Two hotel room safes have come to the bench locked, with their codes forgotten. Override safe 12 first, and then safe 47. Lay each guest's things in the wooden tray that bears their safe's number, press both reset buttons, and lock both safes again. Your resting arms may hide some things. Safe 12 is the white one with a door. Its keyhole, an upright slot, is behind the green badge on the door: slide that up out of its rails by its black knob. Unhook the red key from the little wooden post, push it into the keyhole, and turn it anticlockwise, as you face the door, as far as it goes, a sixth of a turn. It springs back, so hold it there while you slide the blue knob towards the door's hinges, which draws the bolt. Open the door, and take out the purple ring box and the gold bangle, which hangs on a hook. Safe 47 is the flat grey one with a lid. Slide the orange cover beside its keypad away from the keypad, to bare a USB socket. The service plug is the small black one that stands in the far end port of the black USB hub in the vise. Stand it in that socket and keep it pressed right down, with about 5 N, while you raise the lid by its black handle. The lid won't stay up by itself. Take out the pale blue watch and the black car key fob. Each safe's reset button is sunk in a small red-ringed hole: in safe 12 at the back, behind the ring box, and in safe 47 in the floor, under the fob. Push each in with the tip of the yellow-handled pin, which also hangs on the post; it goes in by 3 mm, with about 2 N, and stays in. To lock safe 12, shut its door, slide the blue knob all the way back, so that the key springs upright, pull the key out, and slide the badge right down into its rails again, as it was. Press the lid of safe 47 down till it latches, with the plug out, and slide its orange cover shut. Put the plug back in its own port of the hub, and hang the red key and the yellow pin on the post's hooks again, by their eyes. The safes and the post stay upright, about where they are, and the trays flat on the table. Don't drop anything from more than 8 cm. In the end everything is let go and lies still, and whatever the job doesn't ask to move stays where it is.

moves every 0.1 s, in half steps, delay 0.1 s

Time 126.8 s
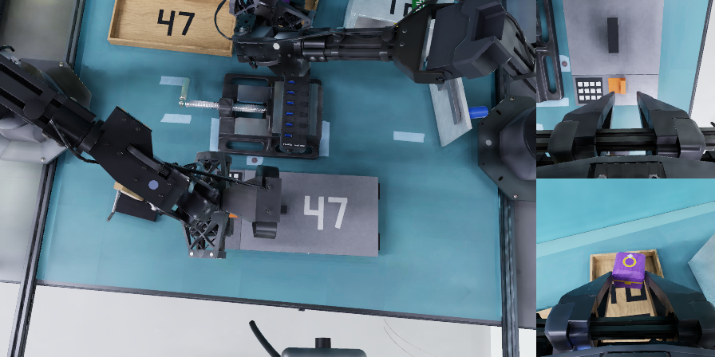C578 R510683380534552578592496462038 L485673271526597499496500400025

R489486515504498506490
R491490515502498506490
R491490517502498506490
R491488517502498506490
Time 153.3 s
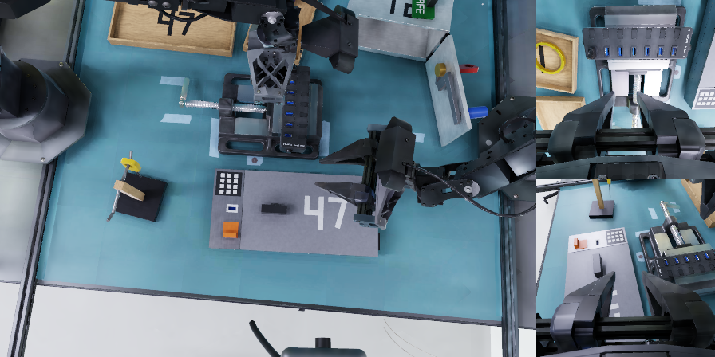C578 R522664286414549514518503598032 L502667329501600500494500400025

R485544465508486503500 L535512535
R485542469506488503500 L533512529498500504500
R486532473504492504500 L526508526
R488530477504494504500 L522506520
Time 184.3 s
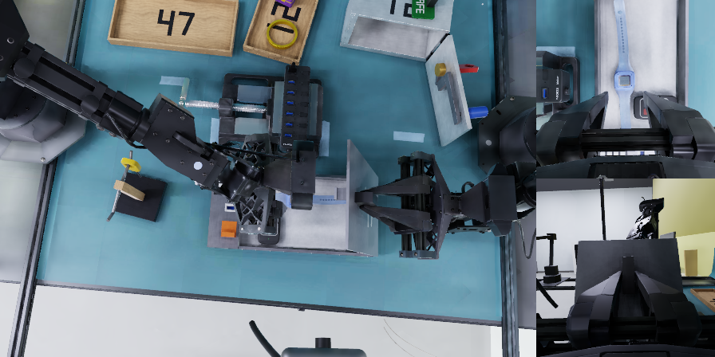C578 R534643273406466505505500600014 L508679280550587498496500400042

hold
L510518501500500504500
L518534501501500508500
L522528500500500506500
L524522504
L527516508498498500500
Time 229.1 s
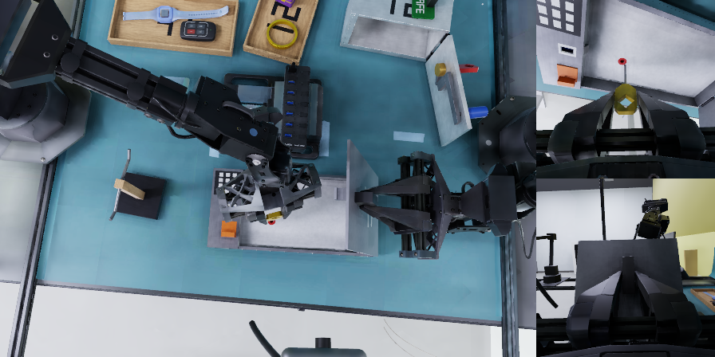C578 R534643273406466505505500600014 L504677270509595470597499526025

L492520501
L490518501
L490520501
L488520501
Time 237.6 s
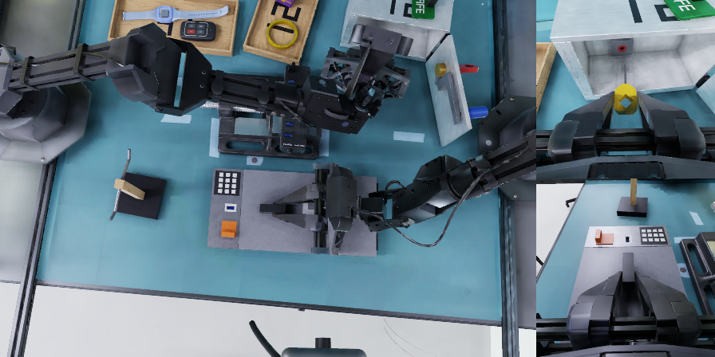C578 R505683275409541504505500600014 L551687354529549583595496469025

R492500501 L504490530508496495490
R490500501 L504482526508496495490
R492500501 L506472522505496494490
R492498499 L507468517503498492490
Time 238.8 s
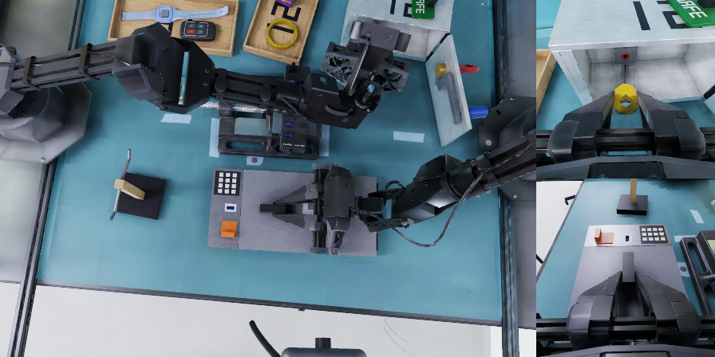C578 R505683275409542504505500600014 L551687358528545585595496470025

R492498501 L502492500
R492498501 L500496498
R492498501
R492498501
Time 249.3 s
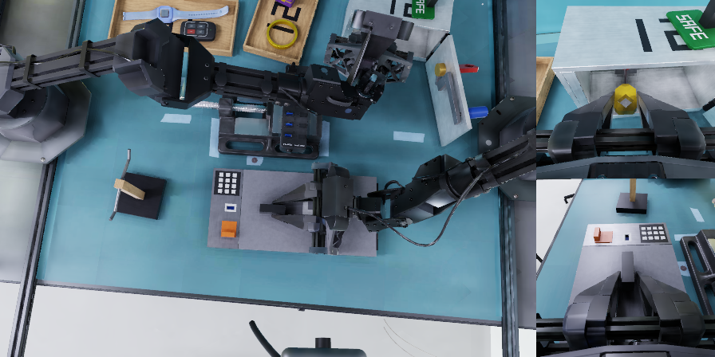C578 R504683275410543505505500600022 L552685361527545585596495472025

R496494496 L496470428486502503490
R504474496 L501446420482506501490
R510454495 L505430409478508500490
R522440494 L504416403474508500490
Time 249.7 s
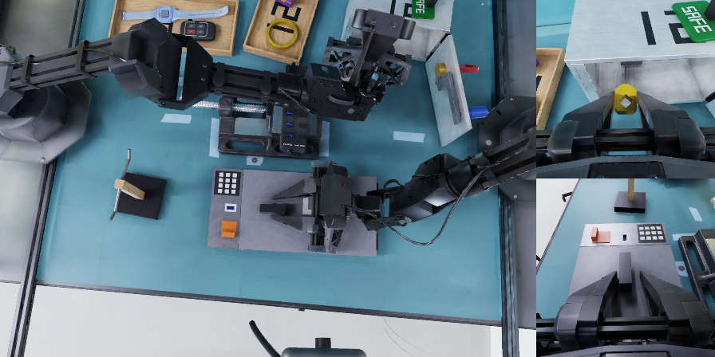C578 R505683276411545505506499600028 L549684357522553582597498475025

R530434494498498502500 L500410404470506500490
R534434493498498500500 L496408408470506500490
R544440494500498494506 L479418409468506501490
R554446494499498490506 L462426409468506503490
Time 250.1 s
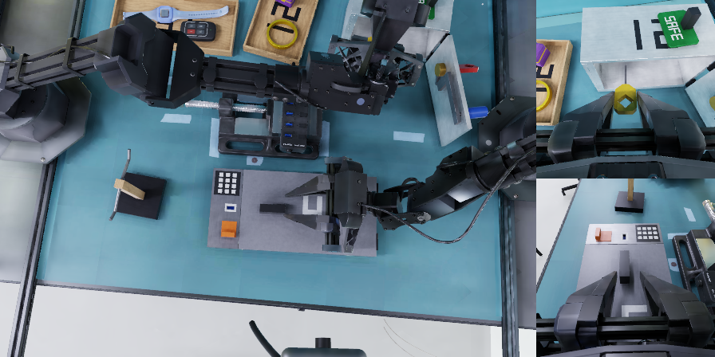C578 R511677276413548505505498600029 L548672348520566573597498475025

R558450495497498488500 L453436412470506502490
R552456496495498488500 L441460417474508504490
R544462496495500490500 L429472422476508504490
R540466497497500492500 L424480424476506504490
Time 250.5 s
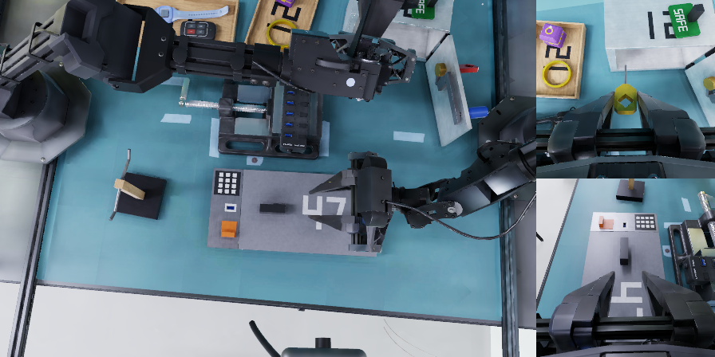C578 R521671276418557504503497600034 L539664341517577561597496477025

R528474496 L449486436484506503490
R524474496496500496500 L447488436482506503490
R526474498498500494500 L434492433480506504490
R530470498498500494500 L422484430478506504490
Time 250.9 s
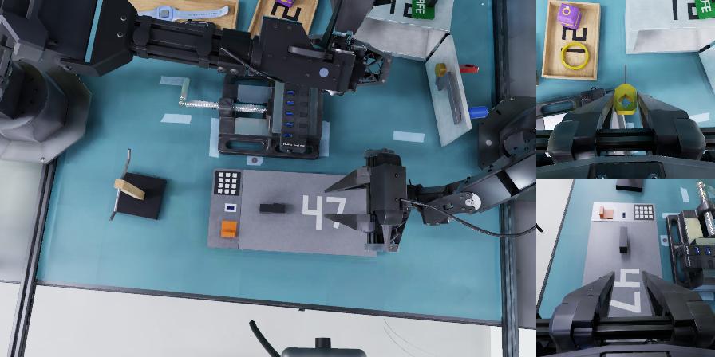C578 R526669276421562504503497600034 L528661336515583553597497478025

R524476496 L441488437482506503490
R524476496496500496500 L441492437482506503490
R528478496497498492500 L430494433478504506490
R532474497497498492500 L420492432476504506490
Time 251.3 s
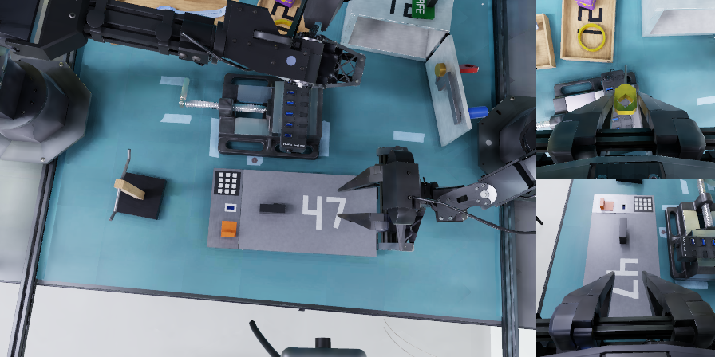C578 R531667276425566503502497600034 L517659331513589545598497479025

R524478496 L439494441482506503490
R528478496498500494500 L437498441482506503490
R532476495499500492500 L429500438480504506490
R538474495497498490500 L416496433477504508490
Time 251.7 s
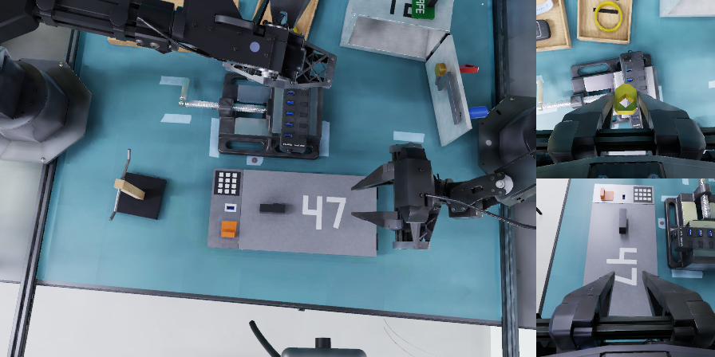C578 R537664276428570503501497600034 L506656327511593535598496480025

R528478496498500494500 L437500441482506505490
R536478497497500490500 L435504443482506505490
R548474496499498486500 L425506440481506508490
R556470495497498484500 L415508439477506510490
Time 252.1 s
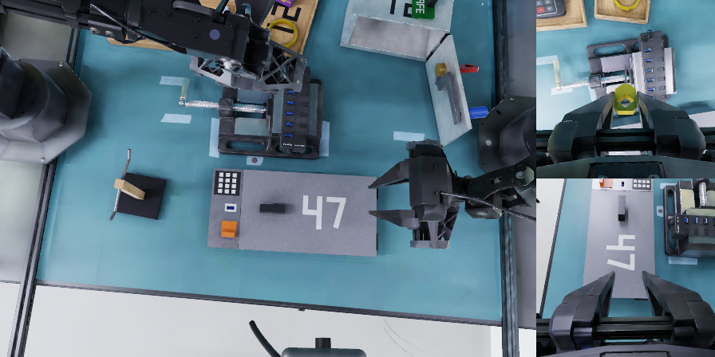C578 R543662276434575503500496600034 L495654322509596526598496482025

R542476493497498490500 L433508445483506507490
R548474496497498488500 L432518449483506507490
R558470497499496482500 L424526450479506510490
R570466500498496478500 L414530449477506510490
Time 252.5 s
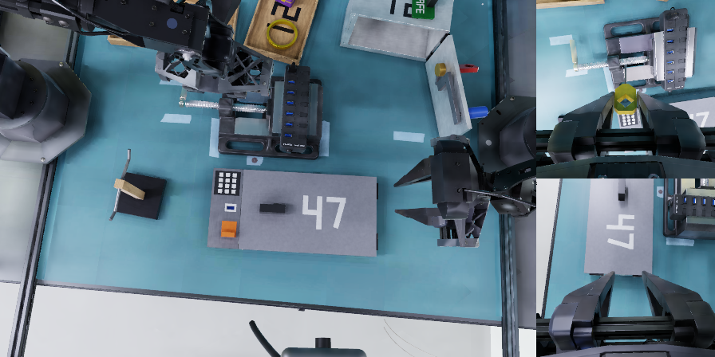C578 R553659277442581503499496600034 L483654318507599515598496482025

R550468496497498486500 L432526457483504509490
R541472505497498488500 L432530459483504509490
R541478517499496484500 L424538460481504512490
R548480526498496480500 L414540459477504512490
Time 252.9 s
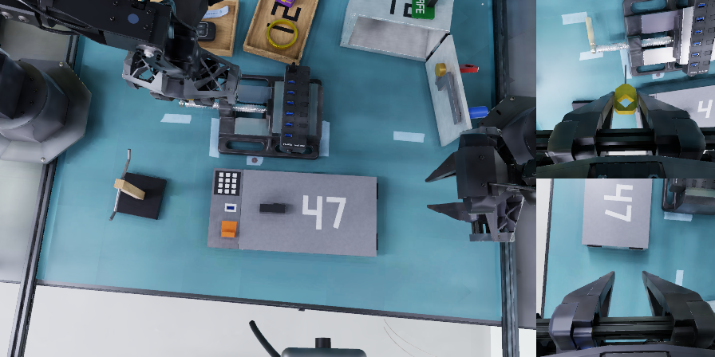C578 R564656278453588502496496600034 L472656313505600505598496482025

R532484521497500486500 L433534465481504510490
R529490532497502486500 L431534466483502509490
R532500548499500482500 L423538464481502512490
R530504554499500482500 L425538464481502512490
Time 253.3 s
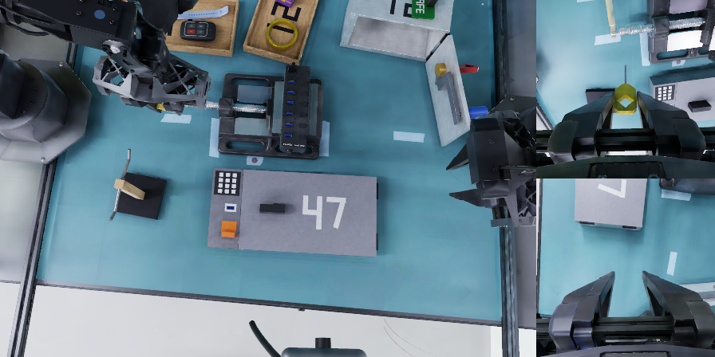C578 R572655284463593501493497600034 L460659310503600495598497483025

R533508560498502480500 L437538463487502509490
R539510561498500478500 L447538460491504509490
R535510555498500480500 L455534460493504509490
R535510555498502480500 L460534457495504508490
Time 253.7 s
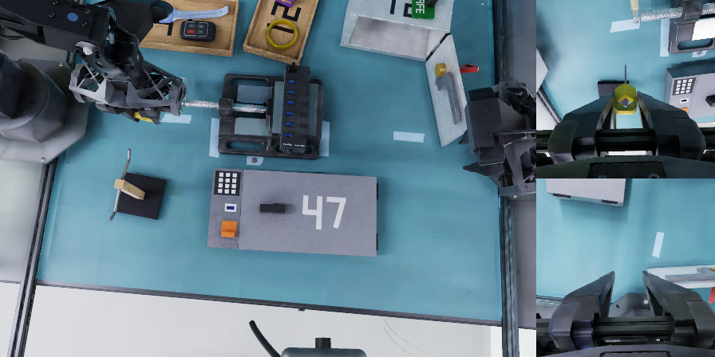C578 R578657295475597500492497600034 L452662307502599489599497484025

R537512559500500478500 L464534457499504508490
R533510556500502480500 L467532459499506508490
R530510548499502482500 L473526468499506508490
R525508540499500484500 L480522478499504508490
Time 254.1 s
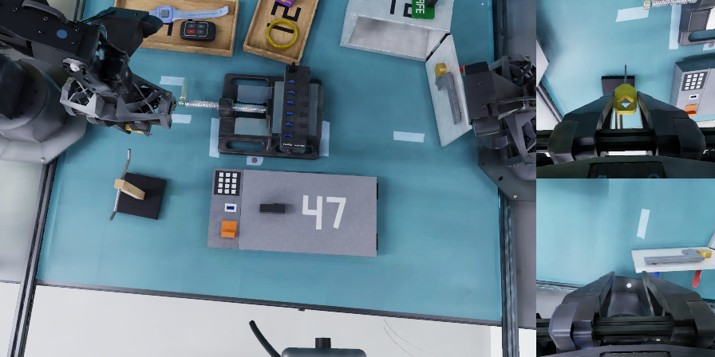C578 R585659305487599501490498600034 L448665304502599488599496484025

R521506536499500486500 L482520481499504508490
R516506529499500488500 L482520481499504510490
R514506523499500490500 L484518481499504510490
R507504513500500494500 L484518479499504508490
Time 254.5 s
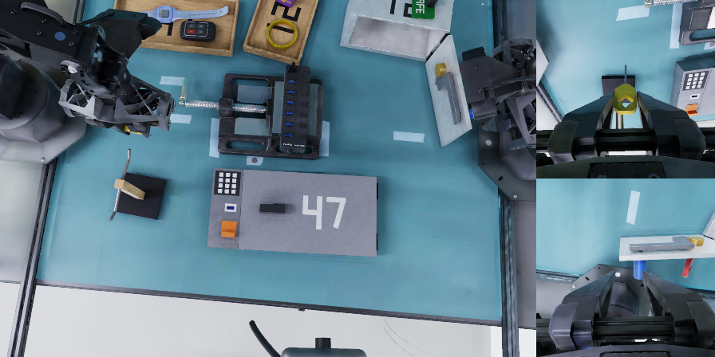C578 R589660311494600501489498599034 L448665303502599488599496484025

R505502514500500494500 L487516483499504508490
R505502514 L491512491498502506490
R505502516500502494500 L496506496
R505502516500502494500
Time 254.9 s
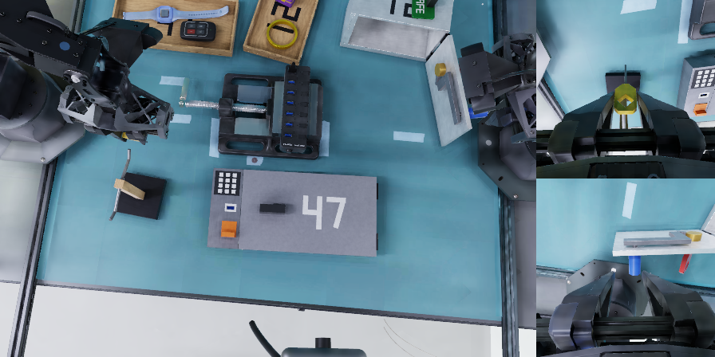C578 R590661313497600501489499599034 L446667301498599488598500482025

R507502515500500494500
R503502512
R500500506
hold
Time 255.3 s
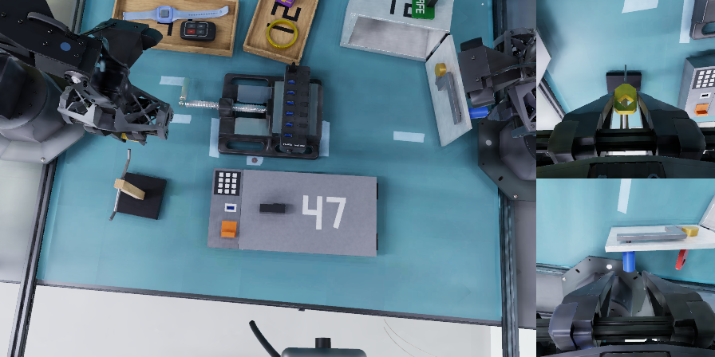C578 R592661315499600501489499599034 L446667301498599487598500483025

hold
hold
hold
hold
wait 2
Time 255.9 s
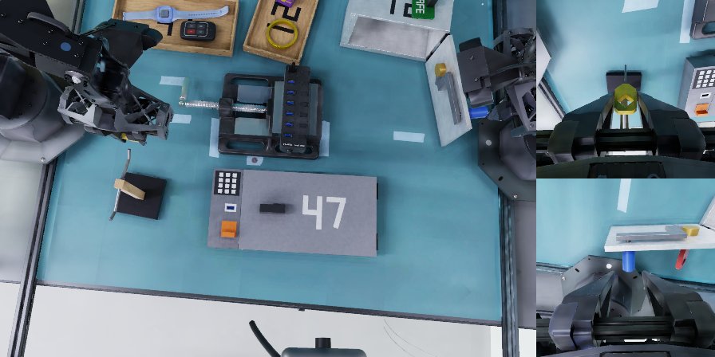C578 R592661315500600501489499599034 L446667301498599487598500483025

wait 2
L497500492504502500490
L493502487506500502490
L493504483
L495504482
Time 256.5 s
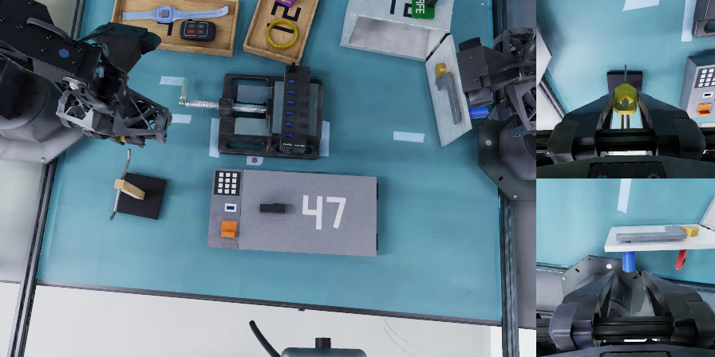C578 R592661315500600501489499599034 L445667299497599489598501482025

L497504490
L499502492
L499504490
L499504486
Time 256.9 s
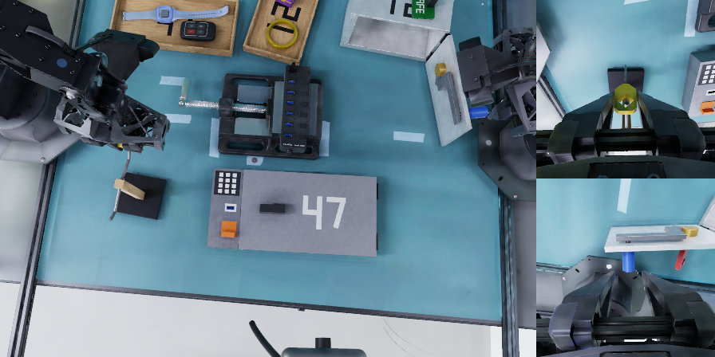C578 R592661315500600501489499599034 L445668297497599490598501482025

L499506486
L497504492
hold
hold
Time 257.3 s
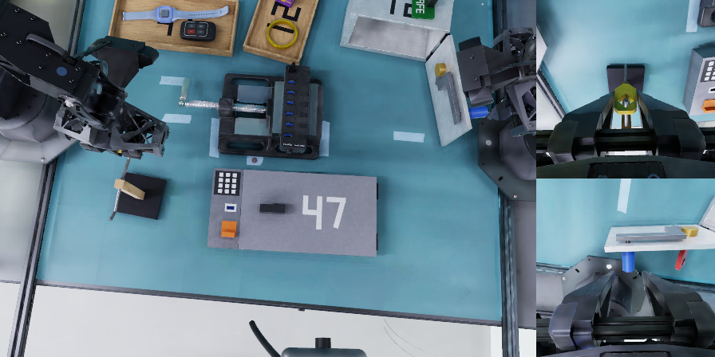C578 R592661315500600501489499599034 L444669295497599490598501482025

hold
hold
L500502494498500502490
L497506488494500502490
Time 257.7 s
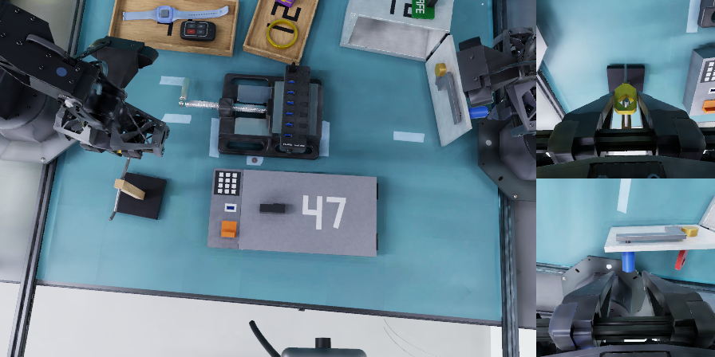C578 R592661315500600501489499599034 L444669295497599490598501482025

L497506486490500503490
L497508484488500503490
L499508486486500503490
L499510490486500503490
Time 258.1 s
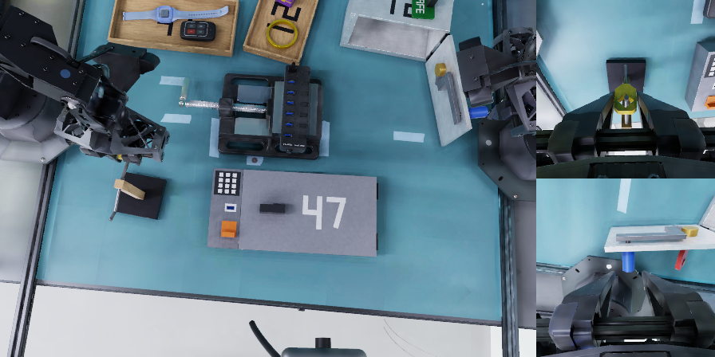C578 R592661315500600501489499599034 L444670293495599485598502481025

L502510496486498503490
L502510498486498503490
L502506502490496501490
L502504502494496500490
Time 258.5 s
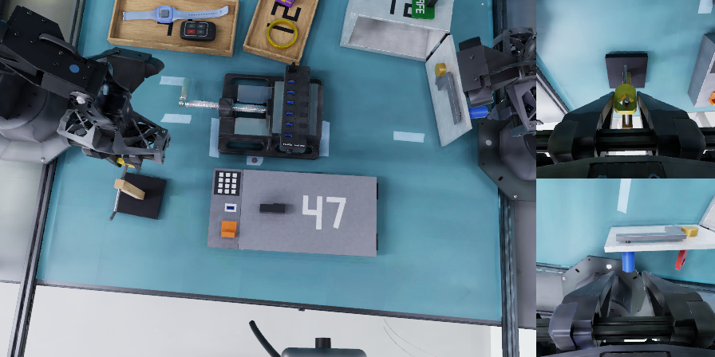C578 R592661315500600501489499599034 L443672291494597477598502481025

hold
hold
hold
hold
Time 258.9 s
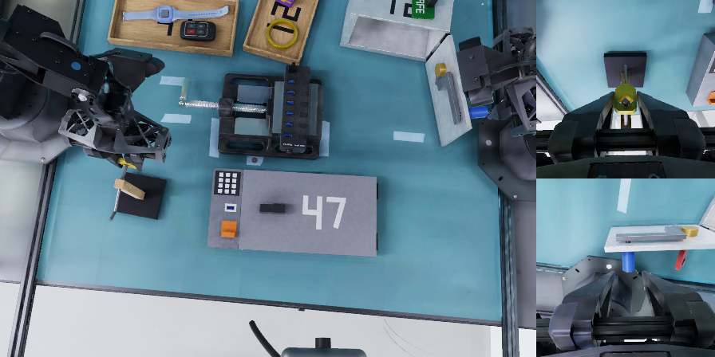C578 R592661315500600501489499599034 L444672291494597476598501481025

hold
hold
hold
hold
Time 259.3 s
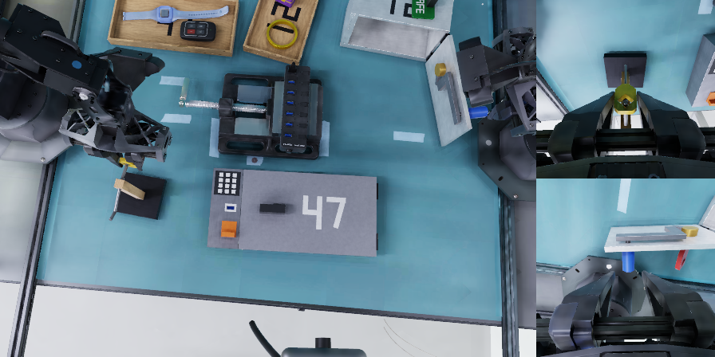C578 R592661316500600501489499599034 L444672291494597475598501482025

R500518500 L500500502500500500514
R502534500 L500500502500500500514
R504546502 L500500500500500500510
R506550500
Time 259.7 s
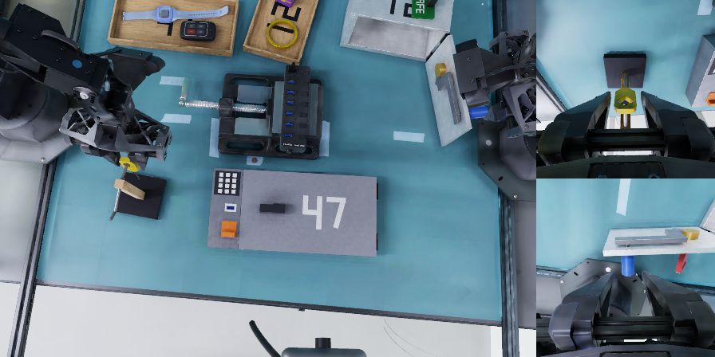C578 R591664316499600501489499599034 L444672291494597475598501482036

R506544500 L500480504
R506538500 L501460510
R506526500 L509438513
R506516498 L517424517502502496500
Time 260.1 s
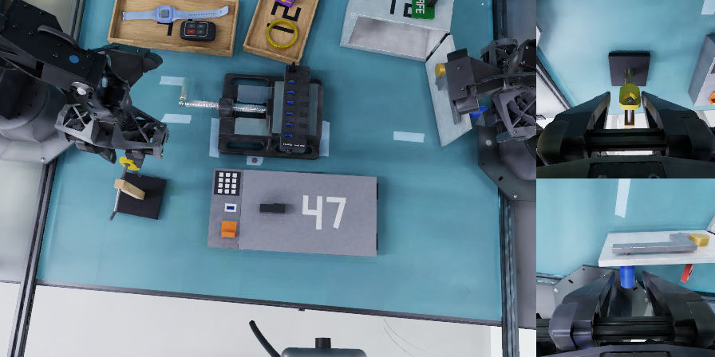C578 R591670316499600501489499599034 L443669292492597475598503482037

R506510498 L535436513503516490500
R506506498 L551450508507526485500
R506506498 L561464505509534485500
R506506498 L564470503511538485500
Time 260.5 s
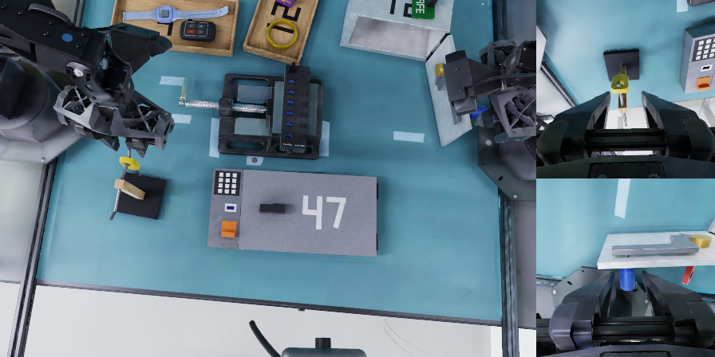C578 R591671316499600501490499599034 L448660295494597478596500471037

R504504498 L564476497511540485500
L561480489511542483500
L558486479509542483487
L556490473509542483487
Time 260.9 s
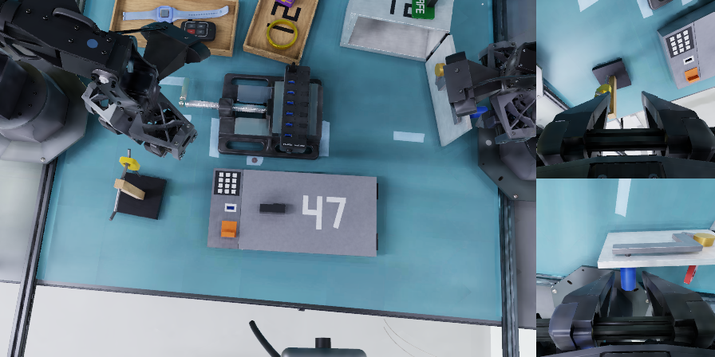C578 R592672316500600501490499599034 L457658295496599486586496449035

L551498464509542483492
L549502458508542481500
L546508452508542481500
L544510450510542481500
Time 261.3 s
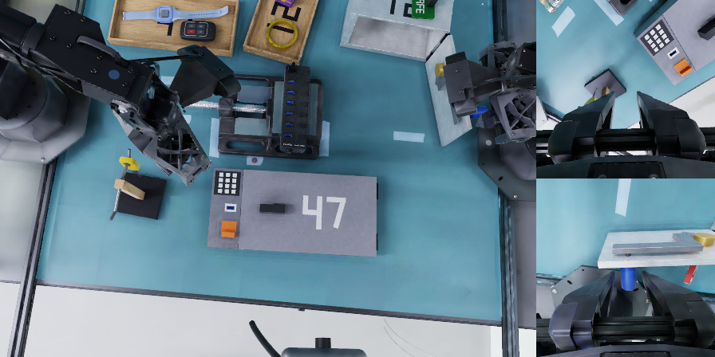C578 R592672316500600501490499599034 L465660290500600491570494429025

L542510448510542481500
L542510446508542481500
L542510446506544479500
L542510446508542479500
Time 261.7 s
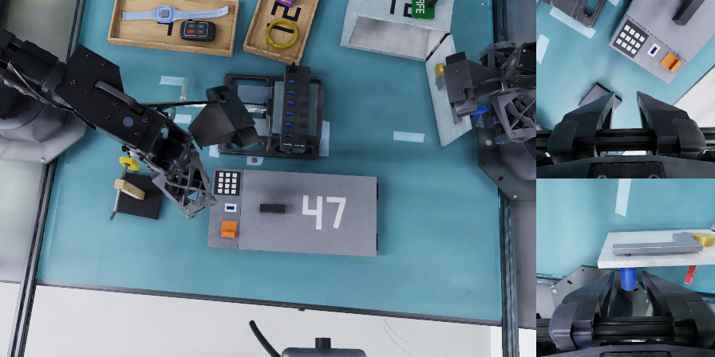C578 R592672316500600501490499599034 L470665282507600497549494413025

L544508444508542479500
L544506444508542481500
L542506446507542481500
L538502451505536484500
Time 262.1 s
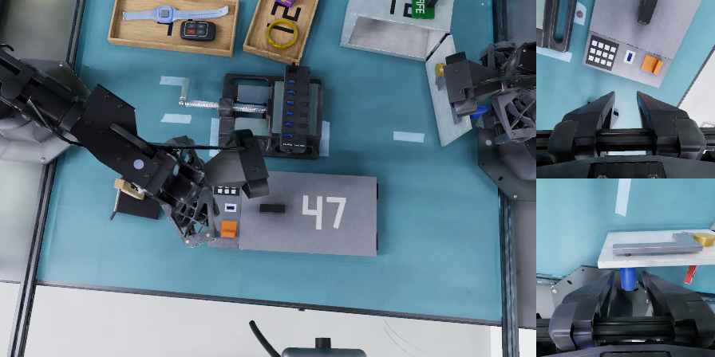C578 R592672316500600501490499599034 L476670275514599500525497403025

L533498457503528484500
L529494464503524486500
L525490468501520488500
L522488470501518488500
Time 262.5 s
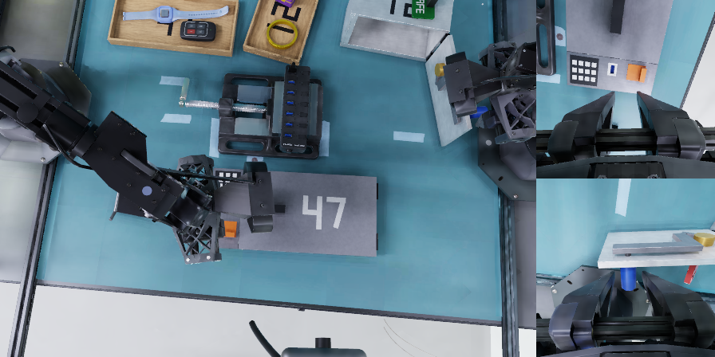C578 R592672316500600501490499599034 L480673270519598501509499400025

L520488472499516488500
L518486474499514490500
L518484474499514490500
L520484474499514490500
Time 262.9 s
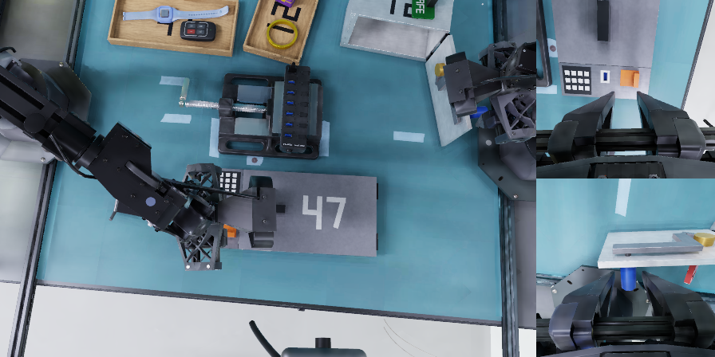C578 R592672316500600501490499599034 L482675267521598501501501400025

L518484472499512490500
L514480477497508490500
L510480481497506490500
L511476485497504492500
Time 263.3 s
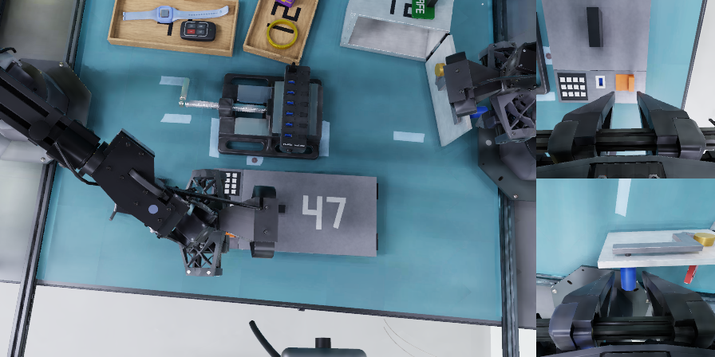C578 R592672316500600501490499599034 L483676266522597501497501400025

L509478487497504492500
L509480487498504494500
L509478487497504492500
L507482489498502494500
